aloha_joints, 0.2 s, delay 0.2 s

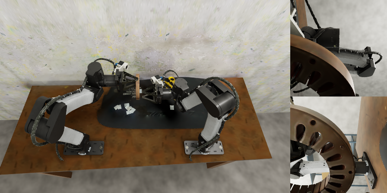R joints 30 104 29 74 -62 89, 236 0 155, -4 100 0, 1 0 -100, 52. L joints -22 81 38 42 68 -91, 251 41 253, 0 -100 -1, 3 -1 100, 29. Camera -195 11 894, 49 -2 -87, -1 -100 2
[-0.380, 1.408, 0.656, 0.731, 1.192, -1.581, 0.31, 0.532, 1.810, 0.514, 1.285, -1.077, 1.558, 0.56]

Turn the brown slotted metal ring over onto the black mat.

[-0.380, 1.408, 0.656, 0.731, 1.192, -1.581, 0.00, 0.579, 1.860, 0.573, 1.267, -0.994, 1.573, 0.56]
